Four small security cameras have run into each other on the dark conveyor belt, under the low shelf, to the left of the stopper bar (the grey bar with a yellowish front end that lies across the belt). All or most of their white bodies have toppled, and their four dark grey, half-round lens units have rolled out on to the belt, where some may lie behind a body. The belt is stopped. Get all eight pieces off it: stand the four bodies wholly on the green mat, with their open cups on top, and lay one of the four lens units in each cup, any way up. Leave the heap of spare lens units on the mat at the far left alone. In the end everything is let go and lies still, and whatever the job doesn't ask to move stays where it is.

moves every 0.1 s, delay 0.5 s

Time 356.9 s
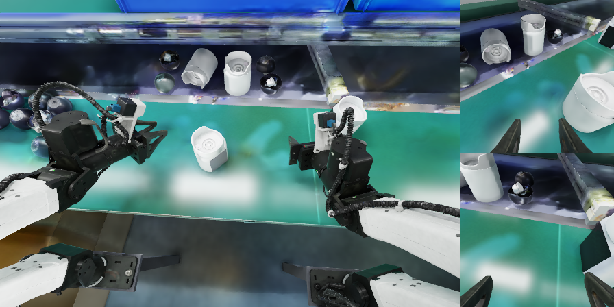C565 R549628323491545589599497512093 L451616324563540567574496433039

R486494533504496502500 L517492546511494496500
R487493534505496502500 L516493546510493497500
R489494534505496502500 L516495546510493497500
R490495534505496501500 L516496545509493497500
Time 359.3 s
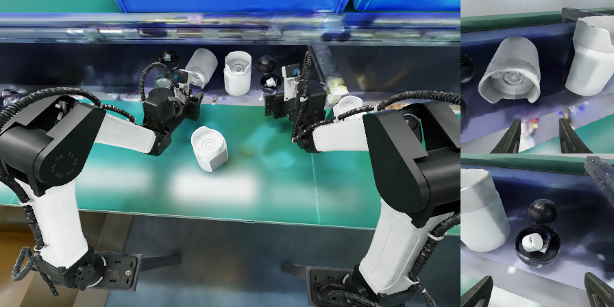C565 R535634367478539590597501524093 L468636371537529588592499461039

R500505500 L503498506
R501505500 L503498505
R501504500 L502501502
R500503499 L500502500
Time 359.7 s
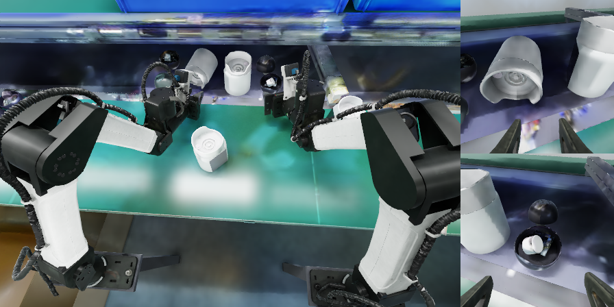C565 R535634368478538590597501524093 L468636372536529589593499463039

R500502500 L500502500
hold
hold
hold
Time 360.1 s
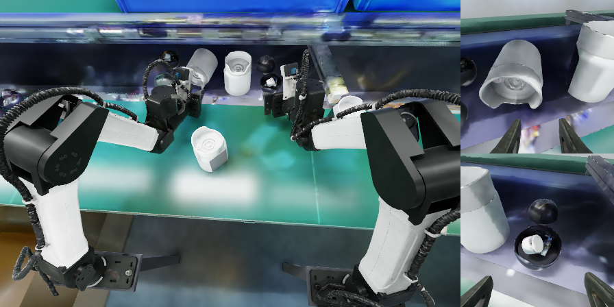C565 R535634368478540589597500524093 L469635373535528589593499464039

hold
hold
R497504509 L503502509
R494510518 L506505517500501500500
